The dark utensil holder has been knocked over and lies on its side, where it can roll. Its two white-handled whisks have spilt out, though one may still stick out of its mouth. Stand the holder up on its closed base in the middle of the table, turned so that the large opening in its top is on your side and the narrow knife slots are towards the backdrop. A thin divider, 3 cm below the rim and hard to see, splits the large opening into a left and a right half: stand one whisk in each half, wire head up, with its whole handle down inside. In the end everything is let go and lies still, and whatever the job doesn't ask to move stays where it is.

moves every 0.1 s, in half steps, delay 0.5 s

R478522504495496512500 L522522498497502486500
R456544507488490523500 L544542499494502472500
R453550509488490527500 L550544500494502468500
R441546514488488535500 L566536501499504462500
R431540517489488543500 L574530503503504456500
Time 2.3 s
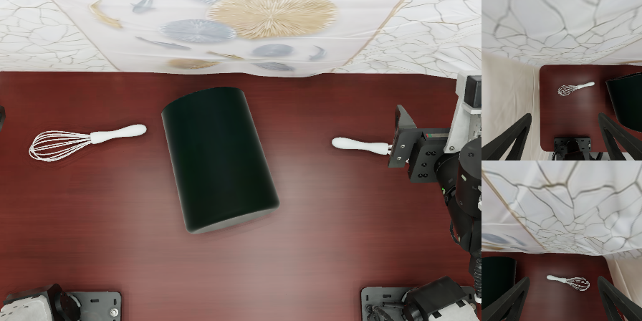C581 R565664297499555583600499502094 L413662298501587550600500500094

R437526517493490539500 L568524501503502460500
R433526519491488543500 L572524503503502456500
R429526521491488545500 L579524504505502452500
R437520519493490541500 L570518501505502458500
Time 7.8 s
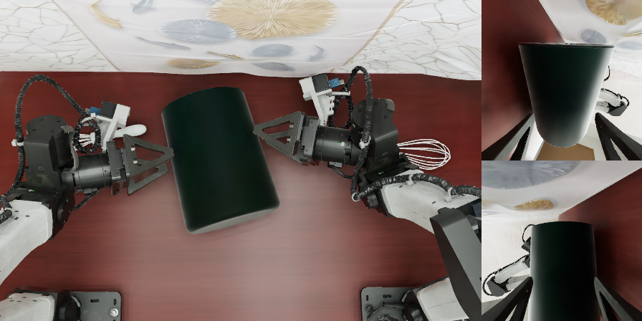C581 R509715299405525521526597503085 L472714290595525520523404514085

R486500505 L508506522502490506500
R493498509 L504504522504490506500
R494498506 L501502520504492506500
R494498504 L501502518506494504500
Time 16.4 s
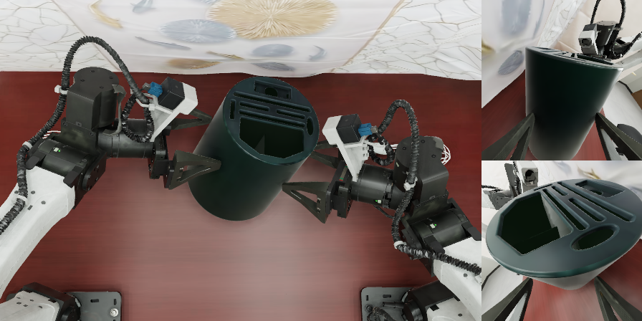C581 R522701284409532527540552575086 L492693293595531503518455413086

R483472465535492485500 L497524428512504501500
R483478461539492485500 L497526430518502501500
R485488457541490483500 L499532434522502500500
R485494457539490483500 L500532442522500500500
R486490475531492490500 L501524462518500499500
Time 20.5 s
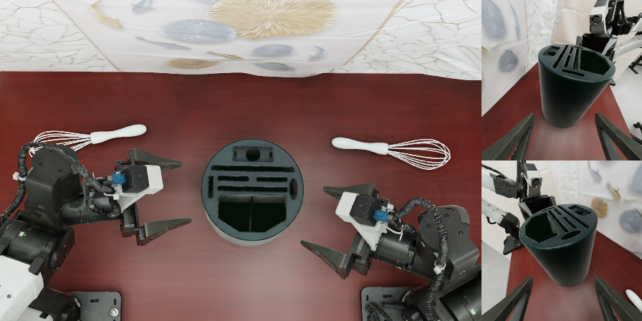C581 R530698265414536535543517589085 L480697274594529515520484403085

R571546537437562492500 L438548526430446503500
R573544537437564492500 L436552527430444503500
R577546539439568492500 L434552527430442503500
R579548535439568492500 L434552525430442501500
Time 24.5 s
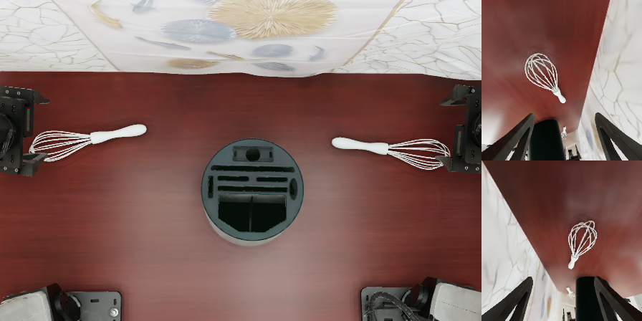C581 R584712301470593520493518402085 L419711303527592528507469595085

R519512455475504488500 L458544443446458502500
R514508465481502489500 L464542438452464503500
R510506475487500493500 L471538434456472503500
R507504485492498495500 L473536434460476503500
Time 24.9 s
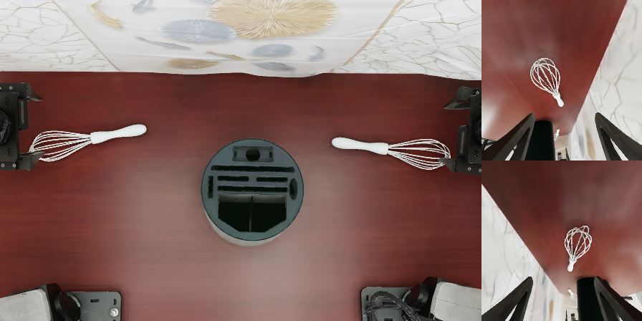C581 R586714300471595515488512401085 L417712304526594523497477597085

R503502492 L473536436460478503500
L474536438462478503500
L480532443466482502500
L489522453474490502500
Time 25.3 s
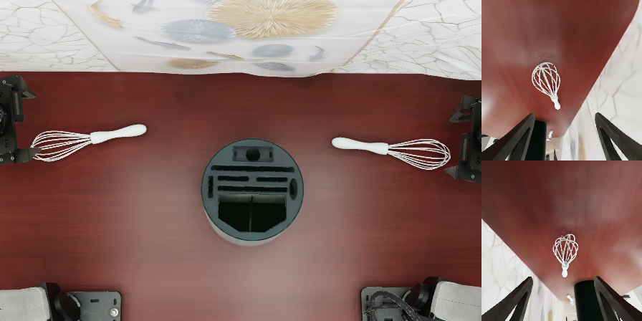C581 R588716295476597506486503401085 L415713305524595518488484598085

R498498504 L499514464482496501500
R498498504 L502510474486498499500
R498500504 L505510482492500499500
L503506490
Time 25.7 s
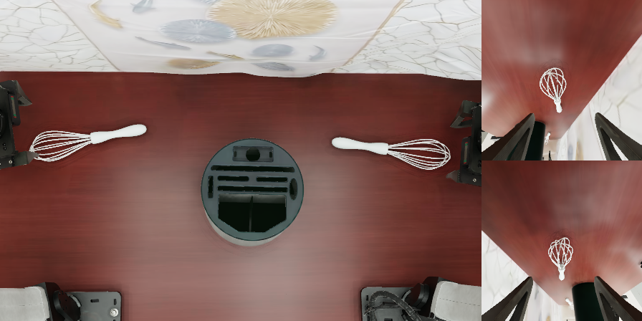C581 R589716293478597503486499401085 L412715302523597512481492598085

L504504496
hold
hold
hold
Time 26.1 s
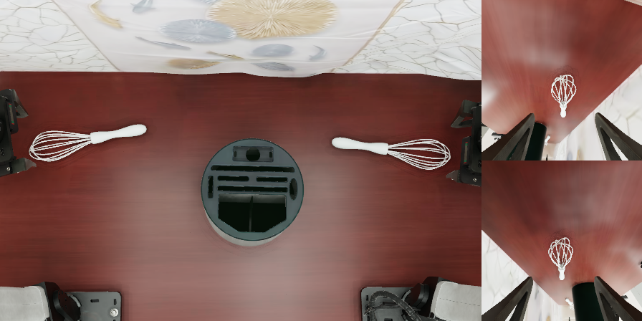C581 R589716293478598503486500401085 L411717298521598505478500598085

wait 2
L500498504
L500498504
L500498504
L500498504
L500498504
R492528505502500500495 L505526510502500500495
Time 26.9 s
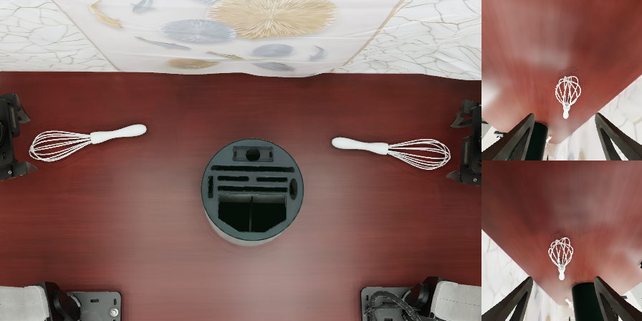C581 R589716293478598503486500401085 L411718297521598503478502597085

R486554507502500500495 L509550517502502500495
R484566507 L511560519
R482568507 L512560523
R487556513 L514550525
R489550513504506500500 L512542523506500502500
R489544509504506500500 L512536521
R490534507 L509528517
R490528505 L509524515504498500495
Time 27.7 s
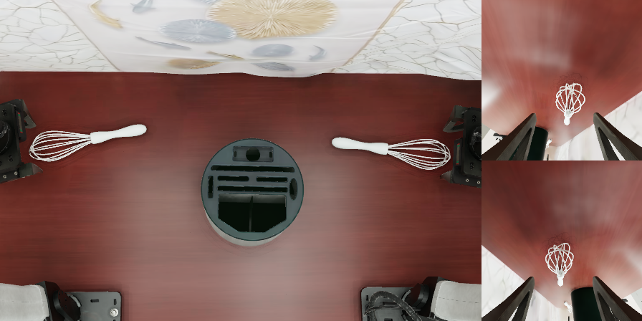C581 R588723293478597501488499401081 L412724296522598501478504598081

R490526503 L509522513504498500495
R490528499 L511524511
R488530497 L511524511
R488528499 L511524511
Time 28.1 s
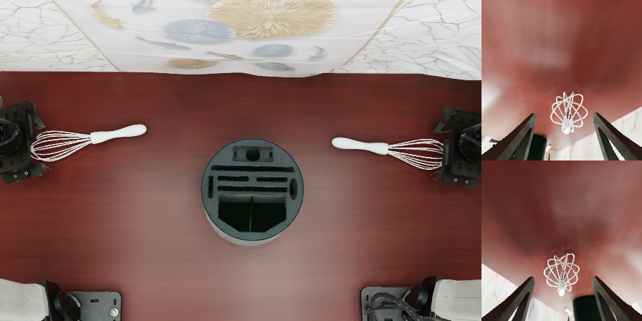C581 R587729294478598502487500401081 L413731297522598502479503598081

R490524499 L511518511
R492518497498504502494 L511514511502498500494
R492514497498504502494 L509508509502498500494
R492510495498504502488 L509508509500498498488
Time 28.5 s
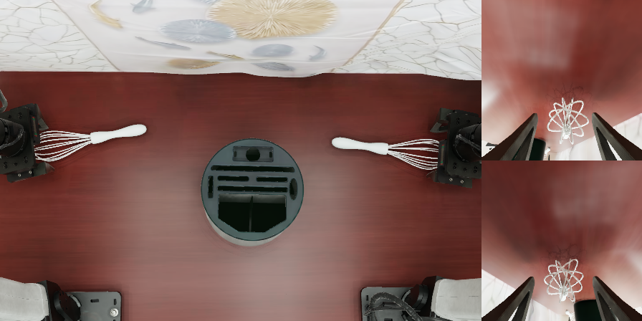C581 R587732295478598504487501401081 L413733298521598503479502598076

R492510495498504502488 L509506507500498498488
R492508495500504502488 L509506507500500498488
R494508494500504502488 L507502508500500500488
R494504496500502502488 L504500506500500500488
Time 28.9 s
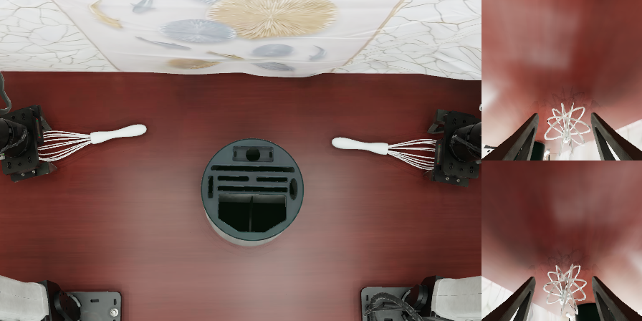C581 R586734295478598504487501401077 L414735298521598504479501598072

R496500502500502500488 L502500504500500500488
R498498502500500500488 L500500502500500500488
R498498502500500500488 L500500502500500500488
R502498500500500500488 L500500502500500500494
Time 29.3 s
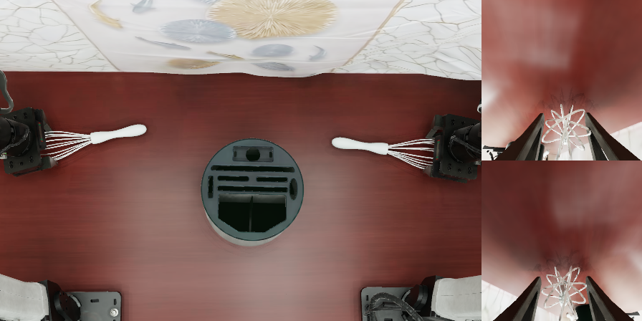C581 R586735295478598503486500401060 L414736299521598503479501598055

R502498500500500500494 L500500502500500500494
R502498500500500500494 L500500502500500500494
R502498500500500500494 L500500502500500500504
R502498500500500500504
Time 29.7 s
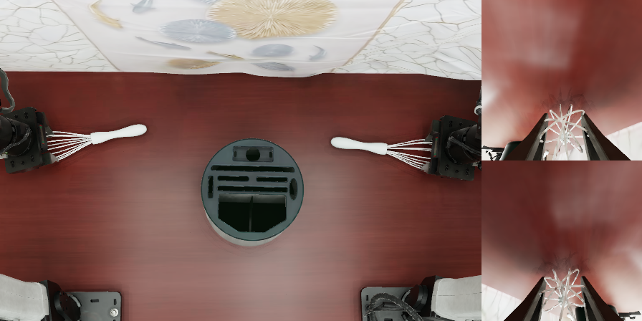C581 R585736295478597503485500401048 L414736299521598503478501598046

hold
hold
R500458500502498500500 L500460502502502500500
R498420500504496500500 L502420502
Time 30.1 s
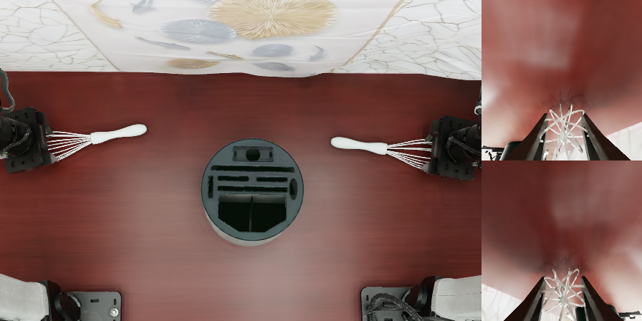C581 R585736295478597503485500401048 L414736299521598503478502598046

R490392501514484501500 L508388497512514501500
R482378497522472502500 L515370487520526501500
R471394486526462504500 L526374474526536500500
R465412480524454504500 L532386476528544500500
R461422483526452504500 L541400479528550498500
R459422489530450504500 L543408483530552498500
R460420495534450504500 L547408487534552498500
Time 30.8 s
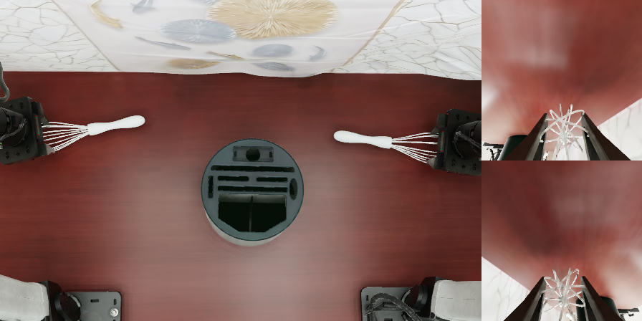C581 R585727297478597508487505401048 L415728302520598506480498598046

R460420497538450503500 L547408487536552497500
R458420497538450503500 L551408488538554497500
R458420497538450503500 L551408490540554497500
R458420497540448501500 L553410488542554497500
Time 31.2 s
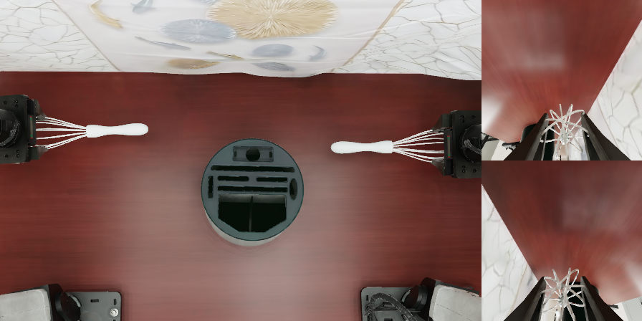C581 R581715295474595516505518402048 L419713301521597515498485599046

R458420497542450501500 L553408488542552497500
R456420495542450501500 L555408486544552497500
R456420495542450501500 L555408486544552497500
R456420495544450501500 L557408482546552497500
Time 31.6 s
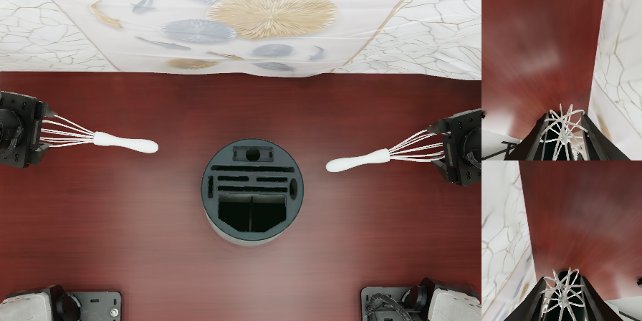C581 R576705294468591525525534409048 L426703301525594523521472594046

R455420493544450501500 L557408482546552497500
R453420489546450501500 L557406480548550497500
R453418489548450501500 L557406478550550496500
R453418487548450501500 L556406472550550496500
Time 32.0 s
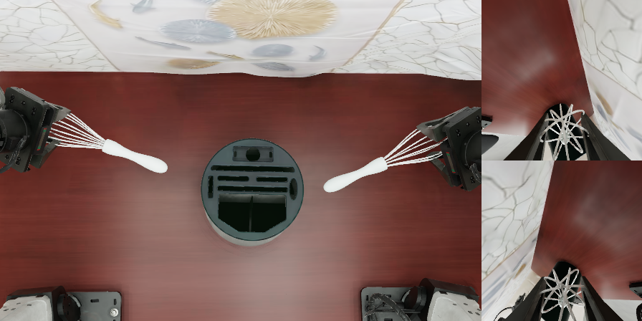C581 R571697293461586533543548423048 L434693300532590530540458581046

R455418487548450501500 L556404472552550496500
R455418485550450498500 L556404470554550496500
R455420481550450498500 L554404468554550496500
R454420479550450498500 L554404466556550494500
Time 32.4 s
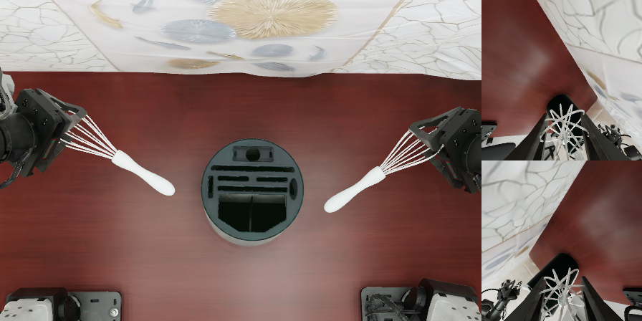C581 R566688292453580537557559443048 L442684298541584536556446563046

R454420477550450500500 L552402466556550494500
R456422477550450500500 L551402462558548494500
R456424475552450500500 L551402462560548494500
R456422473552450500500 L551402460562548494500
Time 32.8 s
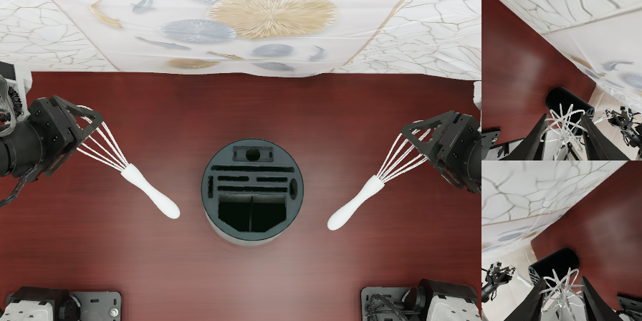C581 R561680290445573540566568467048 L451675295550577540567437540046

R456422471554450500500 L550400464564548491500
R458422469554452500500 L548400467566548491500
R458426467554452502500 L548400467568548491500
R458426467554452502500 L548402465568548491500
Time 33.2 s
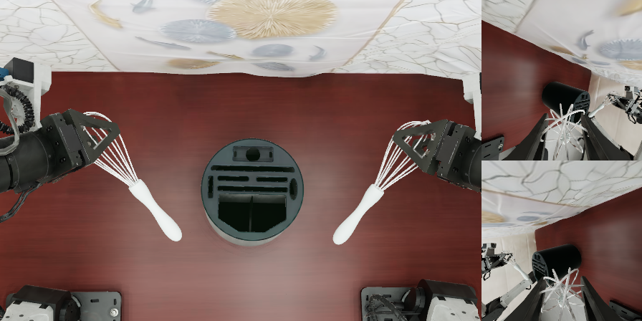C581 R556673288437566541570571494048 L458667290559570540572432514046

R458426467554450502500 L548400465569548489500
R457426465554450502500 L548402467569548489500
R460428467552452502500 L548404467569548489500
R460434469550452502500 L548406469571548487500
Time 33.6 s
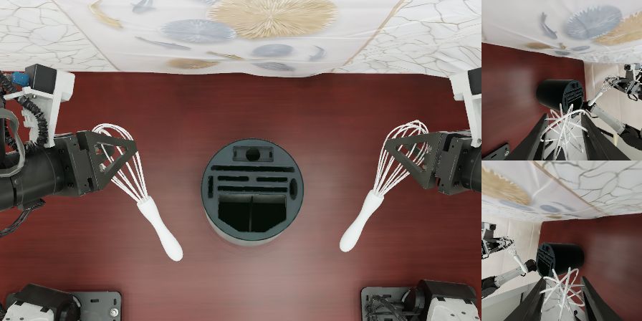C581 R551665285429559538569569522048 L466659285568563538571430488046

R462438471548452505500 L548410471571546487500
R462440471548452505500 L550416474569546487500
R462440469549452507500 L552416476569546487500
R460440467551452506500 L557420480569546487500
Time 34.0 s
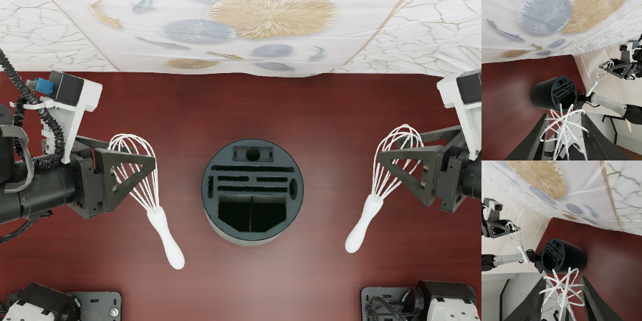C581 R547658282422552534562561550048 L473652280577555533564435460046

R460440467551454508500 L561426486569546485500
R462442467547456509500 L561434488565544485500
R466446468543460509500 L555438490561540484500
R472450472537466509500 L547438491557534484500
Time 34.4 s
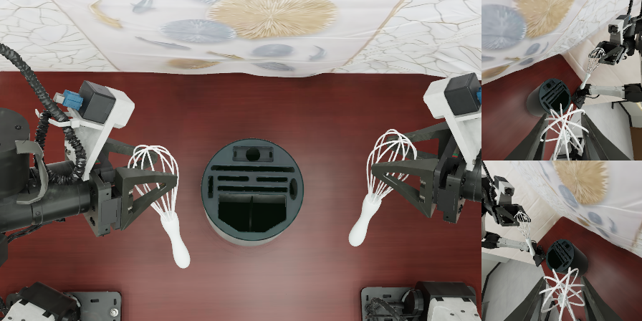C581 R542651279415546527549548572048 L481647276584548526552444435046

R476458474531472510500 L539438489553528482500
R480464477527476510500 L531438490549524482500
R482468479523478508500 L524440492543520483500
R485468481521480509500 L520442497539518483500
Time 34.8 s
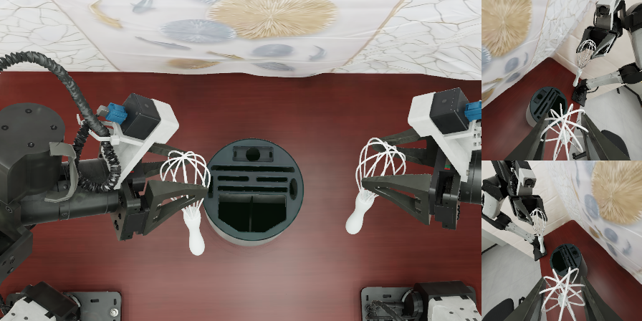C581 R537645276410541518532532589048 L491644274588544517536458417046

R485470483519482509500 L518446497537518483500
R487470481517484509500 L518446495537518483500
R487470481517484509500 L518446493535518483500
R489472483515486509500 L513444491533516482500
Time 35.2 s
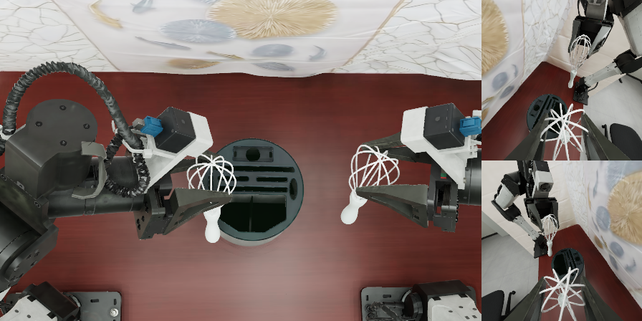C581 R534641274408538512521522595048 L498643272590541511525468408046

R489476485513488507500 L507444491529512482500
R491480487509490507500 L503446492527510482500
R493480488507492508500 L501448492525508482500
R495480490507492508500 L500448494525508482500
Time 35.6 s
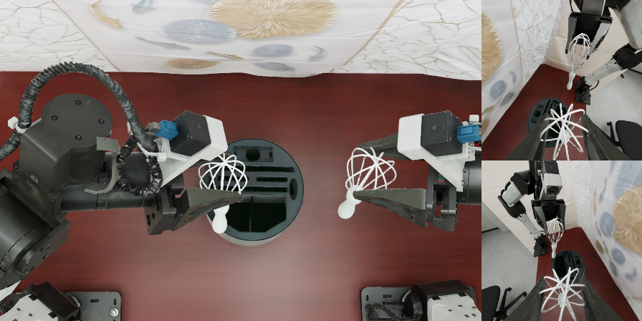C581 R533639273407536509515516597048 L501643273591541508520474405046

R495480488507494508500 L500450494523508482500
R495484490506494506500 L498454494521506484500
R497490492504496504500 L496462494515504489500
R498492494 L493470492511502491500
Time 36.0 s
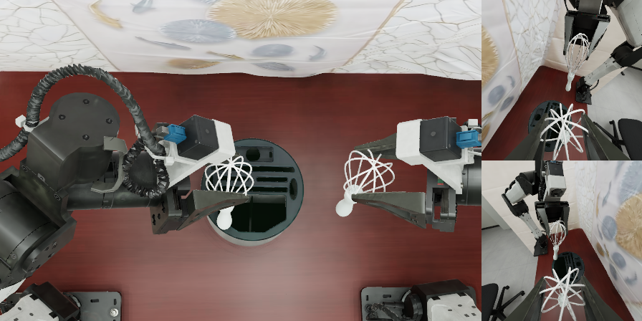C581 R532639273407536507513513598048 L502643272591540507517477404046

R500496496 L494480494506500496500
L496492498
hold
L500506504
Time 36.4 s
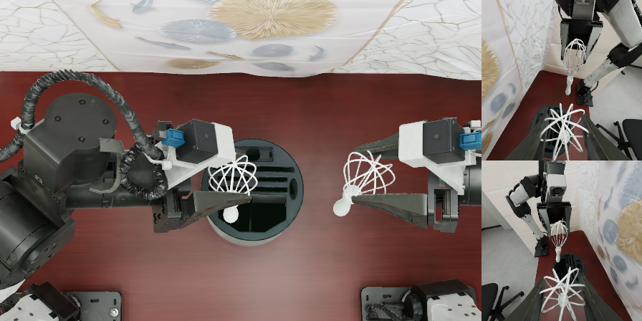C581 R531637272406533506510512599048 L503640272593535506513482402046

L500508504
L500508504
L500508504
L500508504
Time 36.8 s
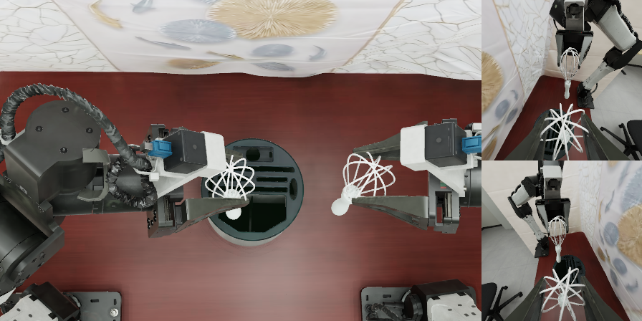C581 R531636272406532505509511599048 L503636271595532507511487402046

L500506504
L500506504
L500506502
L500524502502498502500
L500540500504498502500
L500564496508498501500
L497572490514498499500
R482500499 L497572488520498495500
R466500500500502502500 L501568486524498492500
R456502503 L503576488520500493500
R457504519500508502500 L506578494518498493500
R462502535500510502500 L506568500517498491500
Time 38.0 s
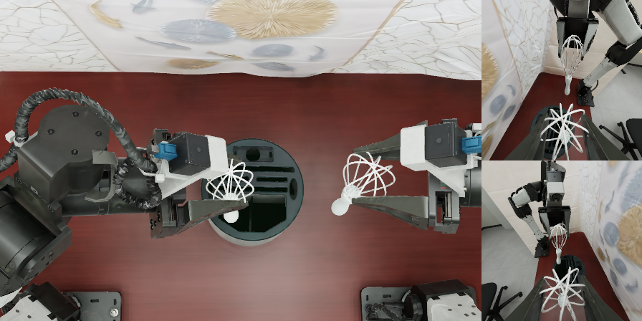C581 R531636272406532505509511599048 L502643270594534507512485402046

R463504541500512502500 L508560501517498491500
R467504540502512502500 L508548501519498489500
R470504534504512502500 L506540500517498489500
R476500532506512502500 L506532500517496491500
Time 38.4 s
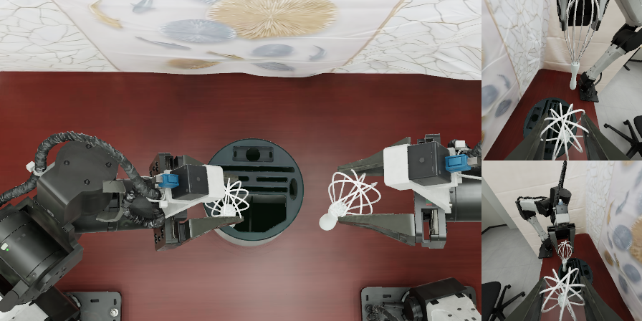C581 R526636267405531501504512599048 L501657267594533507511489401046

R480498529506512502500 L504520500515496491500
R484498529506512502500 L504510500513496491500
R482502529506510502500 L502510502512498493500
R480504527506510502500 L502512500510498495500
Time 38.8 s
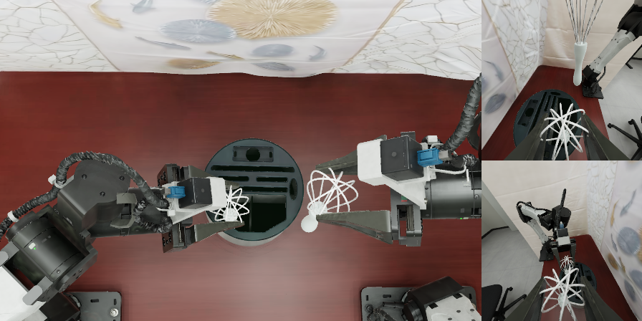C581 R521636268405530500504514599048 L502670267594532508511491401046

R478504526506510502500 L502516500508498495500
R478502526506510502500 L502522498506498498500
R478498528506510504500 L502524498506498498500
R478498528508510503500 L502522498506498498500
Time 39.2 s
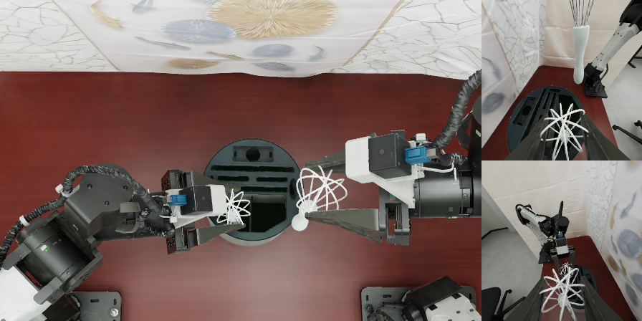C581 R518636268404529501505514599048 L502674266595529509511495401046

R482500527508510503500 L502518500506498498500
R488500527508510501500 L502512500506496498500
R492498529506512502500 L502510500
R494498527506510502500 L500512500
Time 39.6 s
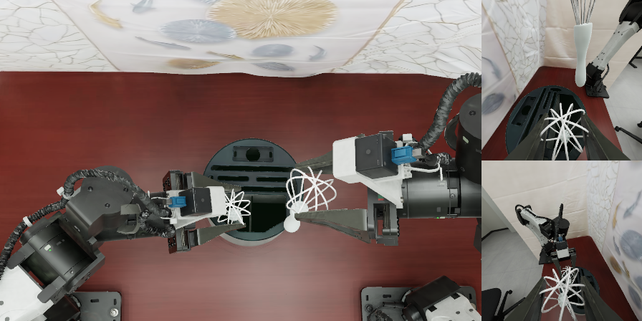C581 R516636268404529500505515599048 L502676267595528510511496401046

R494498525508510501500 L500512500
R494498525508508501500 L500512498
R494498523508508501500 L500508498
R495498516506506502500
